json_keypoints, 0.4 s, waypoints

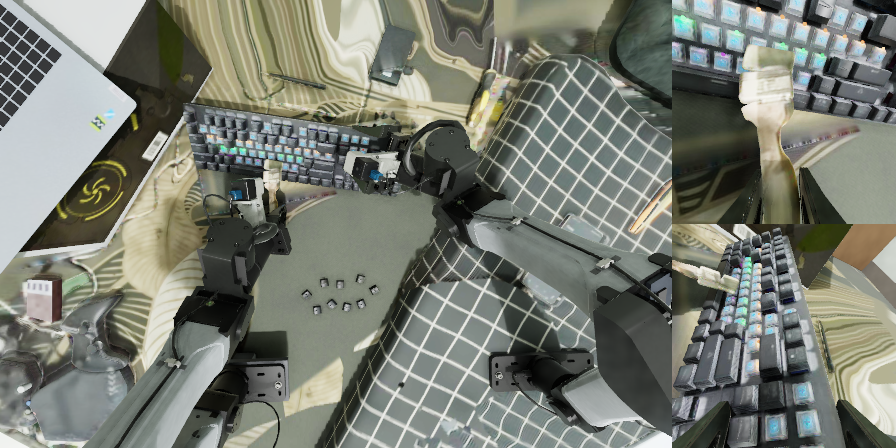R 443 54 82, 43 81 -40, 86 -24 45, 75. L 331 208 60, 61 -23 -76, -6 -97 25, 26. Camera 317 99 605, -3 -1 -100, -3 -100 1
{"right": {"points": [390.8, -42.7, 130.8, 401.9, 65.4, 61.0, 484.0, 42.5, 103.8]}, "left": {"points": [257.9, 235.8, 150.8, 330.2, 185.8, 65.9, 332.7, 230.2, 54.4]}}

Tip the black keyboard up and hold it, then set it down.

{"right": {"points": [390.8, -42.6, 130.7, 407.5, 63.9, 63.8, 478.3, 44.2, 100.8]}, "left": {"points": [257.1, 216.2, 153.3, 327.0, 168.6, 67.6, 329.5, 187.4, 61.5]}}
